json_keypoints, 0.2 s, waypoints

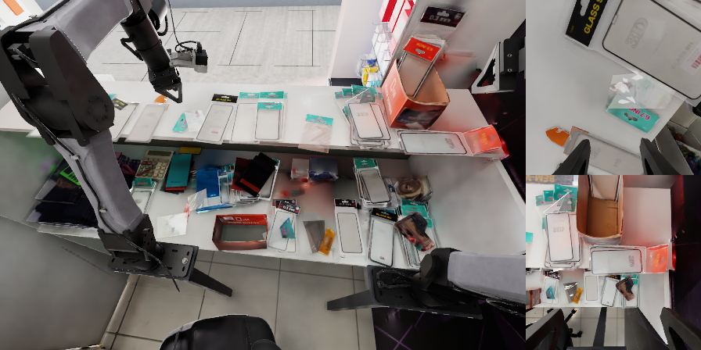R 273 -354 226, 49 -2 -87, 0 -100 2, 92. L 404 313 90, 11 -4 -99, -91 -42 -8, 48. Camera -83 -8 474, 52 11 -84, 12 -99 -6
{"right": {"points": [214.0, -352.0, 330.7, 272.7, -297.9, 225.0, 273.2, -409.8, 227.3]}, "left": {"points": [391.5, 318.5, 209.0, 373.6, 299.1, 87.1, 435.2, 327.4, 92.6]}}

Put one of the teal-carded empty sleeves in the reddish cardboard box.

{"left": {"points": [404.3, 306.1, 193.4, 377.4, 296.9, 72.0, 443.2, 312.8, 75.1]}}
